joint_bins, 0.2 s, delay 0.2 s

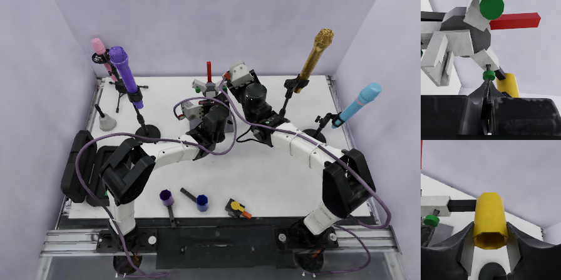R joints 32 93 68 18 25 -24, 463 -107 296, 99 13 -9, 15 -88 45, 41. L joints -48 109 71 29 -50 -97, 445 -31 256, 100 3 -9, 9 0 100, 0. Camera -157 12 948, 51 1 -86, -1 -100 -1

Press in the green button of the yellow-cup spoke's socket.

128 128 128 128 128 128 0 130 131 131 127 129 128 0
